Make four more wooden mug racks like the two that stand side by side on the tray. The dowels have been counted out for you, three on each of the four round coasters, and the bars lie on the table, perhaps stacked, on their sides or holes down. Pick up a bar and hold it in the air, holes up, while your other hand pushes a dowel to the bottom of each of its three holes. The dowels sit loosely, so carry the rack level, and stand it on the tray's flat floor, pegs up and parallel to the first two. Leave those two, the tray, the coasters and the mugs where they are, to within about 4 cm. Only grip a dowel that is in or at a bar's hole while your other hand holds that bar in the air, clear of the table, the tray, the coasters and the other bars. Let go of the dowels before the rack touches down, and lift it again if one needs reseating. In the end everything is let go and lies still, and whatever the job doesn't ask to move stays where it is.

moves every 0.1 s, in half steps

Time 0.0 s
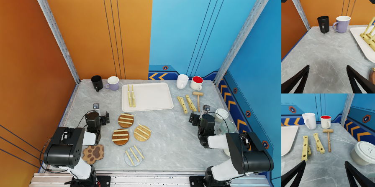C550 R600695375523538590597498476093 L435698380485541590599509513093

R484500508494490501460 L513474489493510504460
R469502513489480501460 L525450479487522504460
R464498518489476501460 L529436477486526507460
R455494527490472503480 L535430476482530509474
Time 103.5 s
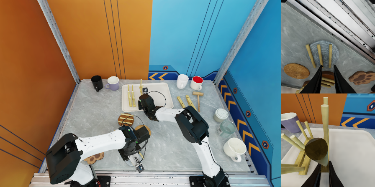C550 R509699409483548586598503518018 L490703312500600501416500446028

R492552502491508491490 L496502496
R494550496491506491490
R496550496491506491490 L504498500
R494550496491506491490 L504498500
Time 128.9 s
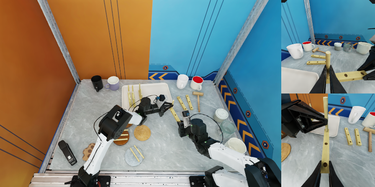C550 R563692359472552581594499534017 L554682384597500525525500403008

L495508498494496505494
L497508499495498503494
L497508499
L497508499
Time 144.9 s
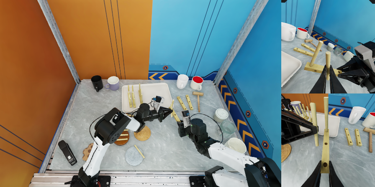C550 R563692359472552581594499534018 L552681374596501527524456414008

L502470504510500493494
L500482500507500496494
L500490500
L500494500
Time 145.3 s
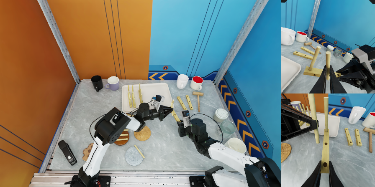C550 R563692359472552581594499534018 L552678374596498527523458412008

L500496500
hold
hold
hold
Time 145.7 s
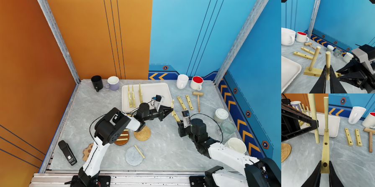C550 R563692359472552581594499534018 L552678374596498527524459412008

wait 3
L513496500
L528496497
L531502500
L529518499
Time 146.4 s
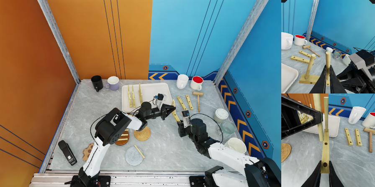C550 R563692359472552581594499534018 L556674374596494526522461410008

L514542502494500505494
L505560506491498509493
L502570504491498509494
L502566504492498506494
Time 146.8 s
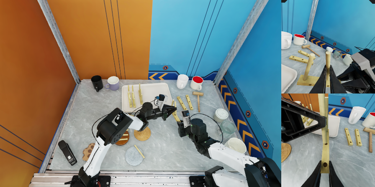C550 R563692359472552581594499534018 L557677374596495526522460411008

L501560502494498505494
L501554502
L500542500
L501534502
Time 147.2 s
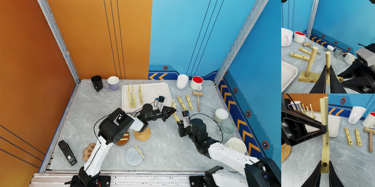C550 R563692359472552581594499534018 L557680374596496526523460411008

L501534502
L502532504
L500532504
L499532507
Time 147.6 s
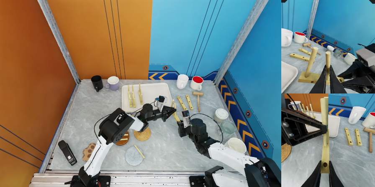C550 R563692359472552581594499534018 L557680374596496526523460411008

L497532508
L496532509496500504493
L495534507496500504494
L493534508496500504493
L492536511494500505494
L490534512494500505494
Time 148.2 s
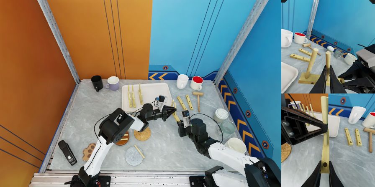C550 R563692359472552581594499534018 L557680375596495527523461411008

L492534511498500505493
L494536505502500508493
L499534498511500513493
L504534494521500514494
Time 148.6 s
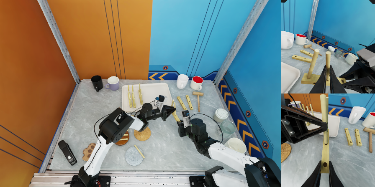C550 R563692359472552581594499534018 L557680376596495527524465409008

L505532488527500518493
L508530485530500519494
L504528487521500516494
L506528486520500517493
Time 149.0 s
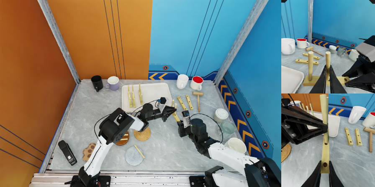C550 R563692359472552581594499534018 L557680375596496526525481405008

L505526484520500517494
L505524484521498519494
L504520482521498519494
L502520486513498516494
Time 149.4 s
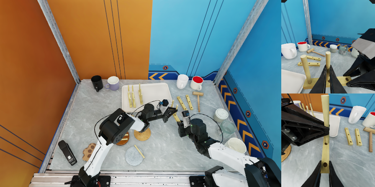C550 R563692359472552581594499534018 L559680373597497526526495404008

L498520487506498513493
L496522491500498509494
L495522494497500508493
L495522494495500507493
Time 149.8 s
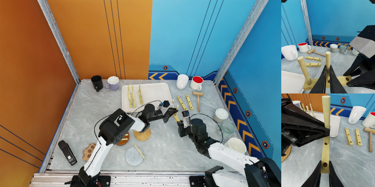C550 R563692359472552581594499534018 L559680373596498526526500403008

L495522494493500508494
L495520494492500506494
L497520495492500506494
L498520496494500505493
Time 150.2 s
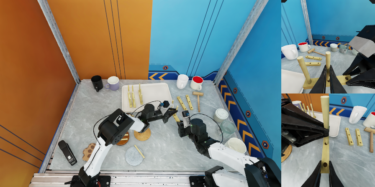C550 R562693359471552580594499534018 L559680372596499527527500404008

L499520498494500505494
L501518497496500504494
L499516498
R501496502 L499514498
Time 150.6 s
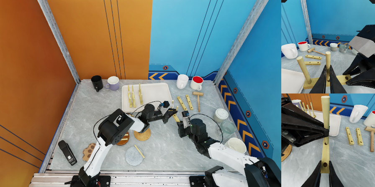C550 R563693359471553580594500535018 L559681372596500527527499404008

R501496502 L500512500
R502494504 L500510500
R502494504 L500510500
R502494504 L500510500
R499494503 L500510500
R499494503 L500510500
R502492504 L500508500
R500492504 L498508501
R500492504 L498508501
R500492504 L498508501
R500492504 L498506501
R500492504 L498506501
R500492504 L499496503494500501493
R500492504 L498486505490500498493
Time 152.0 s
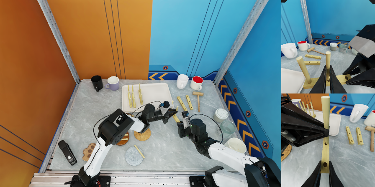C550 R563693359471553579594499535018 L559681372596501527527498404008

R500492504 L498476505489500496494
R500494504 L498468505489500496493
R501496502 L499464507491500496494
L499460512493500495493
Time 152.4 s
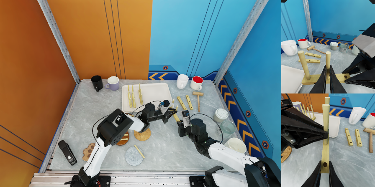C550 R562692359471551581594499534018 L558681372596504528528493404008

R501504497 L498452514493502490494
R501506497 L496448518490504489494
R500506496 L495448521491504487494
R500506496 L495446521491502487494
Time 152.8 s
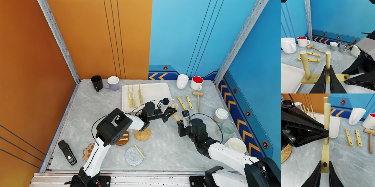C550 R562692360471550581594499534018 L558681374596505527528486405008

R500508496 L496448518496502488493
R502508495 L496450515501500488494
R502508495 L496450515505500488493
R500508496 L496448513507500487493
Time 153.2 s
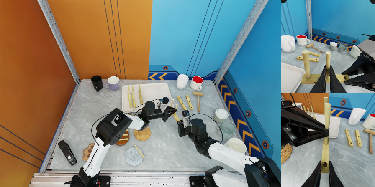C550 R562692360471550581594499534018 L558681374596506527527482405008

R500508496 L496450513508500489494
R500508496 L496450513508500489494
R503508496 L497452513509500491493
R502510495 L498454510511498490493
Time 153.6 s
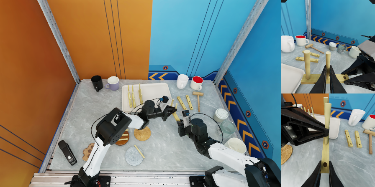C550 R562691360470549582594499534018 L558679374597505525525481405008

R502514495 L497460508511498490494
R501516493494500496490 L499464507510496493494
R504518494492500497490 L499466507510496493494
R504518494492500497490 L499468507510498493494
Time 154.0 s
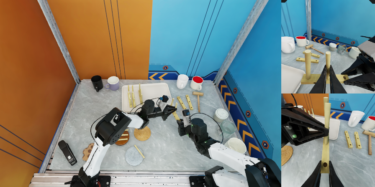C550 R562690360470548583594499534018 L558678375597505525525481405008

R504520491492502497490 L501472506508498494494
R502522490492500497490 L502474504508498494494
R502524490492500497490 L499480503506498495494
R501516493
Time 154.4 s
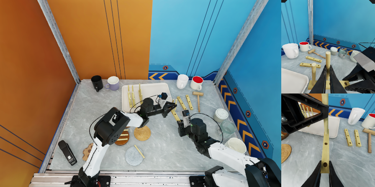C550 R563692360472551581594499533018 L557671377596498528527485405008

R498508496 L505522488497504504494
L509534487495506507493
R496496502 L509534487493504508494
R496492502 L507532487492504506494
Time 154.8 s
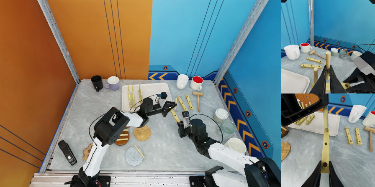C550 R563693359472553580594499533018 L556670377596497528528486405008

R497492504 L504532491492504506494
R497492504 L504530491494504505494
R497492504 L504530494494502505493
R496494502 L504528494494502505494
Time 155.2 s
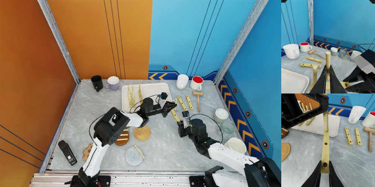C550 R563693359472552581594499533018 L557672377596498528527485405008

R498496501 L502526495496502504494
L483518493491502500493
L463508489489502496493
L454498489482502491494
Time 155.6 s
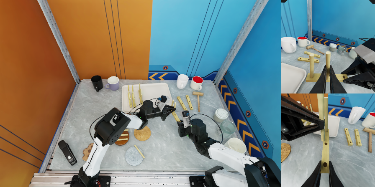C550 R563692359472551581594499533018 L555680374597505526526479406008

L451476496480500483494
L459454507479498477494
L466444508479496475494
L483442506483496475494
